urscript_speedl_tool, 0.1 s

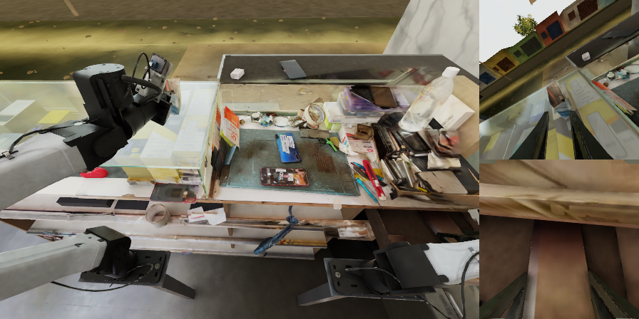R 653 619 198, -9 70 71, 99 4 9, 83. L -208 266 459, 13 19 97, 85 48 -21, 32. Camera 549, -2 77 64, 100 2 0

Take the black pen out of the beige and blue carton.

speedl(in_tool([0.020, -0.007, -0.104, -0.21, -0.57, 0.15]), a=5) # right
rq_move(138) # right
speedl(in_tool([0.000, 0.000, 0.000, 0.00, 0.00, 0.00]), a=5) # left
rq_move(167) # left
